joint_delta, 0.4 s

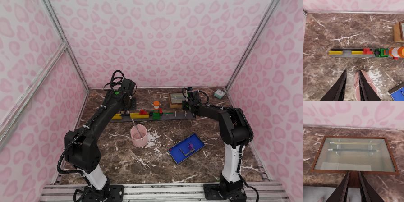R joints 15 119 76 -1 9 8, 530 -193 65, 73 3 -69, 4 -100 0, 24. L joints -20 98 91 -55 -11 -19, 404 188 207, 50 1 -87, 2 -100 0, 28. Camera -117 58 883, 63 0 -77, -1 -100 -1

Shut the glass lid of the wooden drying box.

R499500497500496503532 L500500500500500500499
